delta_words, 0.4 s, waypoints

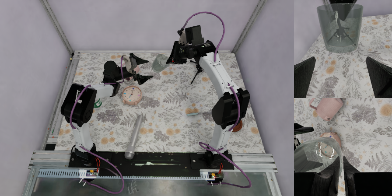R 97 691 623, -53 65 55, 83 51 20, 5. L -7 723 602, 96 -13 25, 27 24 -93, 85. Camera 945, -2 86 51, 100 2 0

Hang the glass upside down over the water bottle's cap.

R left 2 up 6 away 1 tipaway 1 tipleft 1 close 5 L right 2 up 3 away 3 ccw 1
